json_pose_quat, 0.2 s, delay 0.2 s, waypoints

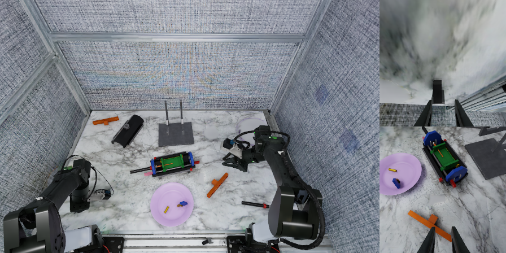R 288 -210 170, 19 73 -66, 97 -25 0, 22. L 142 408 43, -16 35 -92, -94 -34 3, 27. Camera -126 -51 887, 65 -1 -76, -1 -100 1
{"right": {"position": [0.288, -0.210, 0.170], "rotation": [0.254, -0.720, -0.557, -0.327], "gripper": 0.022}, "left": {"position": [0.142, 0.408, 0.043], "rotation": [0.102, -0.802, 0.564, 0.169], "gripper": 0.027}}

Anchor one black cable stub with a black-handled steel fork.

{"right": {"rotation": [0.255, -0.720, -0.557, -0.325]}, "left": {"position": [0.149, 0.410, 0.026], "rotation": [0.110, -0.805, 0.560, 0.161]}}
